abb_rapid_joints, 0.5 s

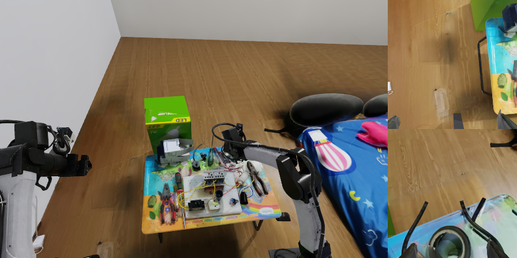R joints 26 126 88 -15 30 33, 521 -211 61, 69 -21 -69, -30 -95 0, 65. L joints 11 77 99 -84 7 12, 277 409 315, 48 -1 -88, -3 -100 0, 92. Camera -106 27 887, 67 -3 -74, -6 -100 -2
T_ROB_R: MoveAbsJ [26.0,125.5,87.5,-14.5,30.4,32.7], vmax, fine, tool0;
T_ROB_R: g_MoveTo 64.8;
T_ROB_L: MoveAbsJ [11.4,77.4,99.3,-84.3,6.8,12.2], vmax, fine, tool0;
T_ROB_L: g_MoveTo 91.8;

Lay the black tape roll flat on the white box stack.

T_ROB_R: MoveAbsJ [26.9,127.4,87.8,-12.7,33.9,35.2], vmax, fine, tool0;
T_ROB_R: g_MoveTo 65.4;
